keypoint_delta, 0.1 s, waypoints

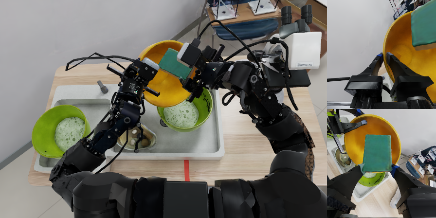R 21 507 363, -52 62 59, 55 -29 79, 55. L -119 511 408, 11 19 97, 74 64 -21, 5. Camera 864, -8 90 43, 100 9 0

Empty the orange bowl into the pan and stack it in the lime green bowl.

R502499500525489533479513468 L500499501493496502501503499
